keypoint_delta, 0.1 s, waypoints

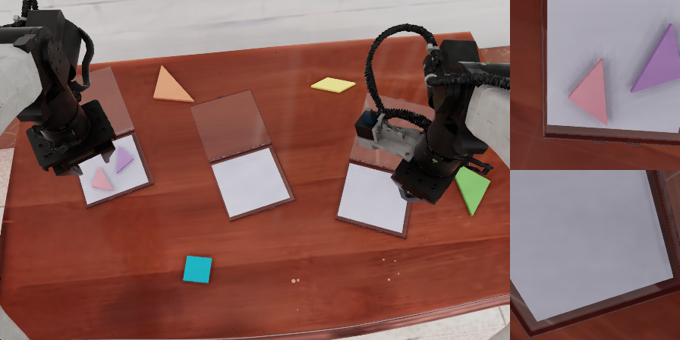R 239 632 306, 0 100 4, 60 -3 80, 37. L -243 615 336, 0 100 4, 87 -2 50, 38. Camera 705, 0 89 46, 100 0 0

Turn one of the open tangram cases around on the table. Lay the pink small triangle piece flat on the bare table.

R460492470514498489486502495 L489507513495501493506500492
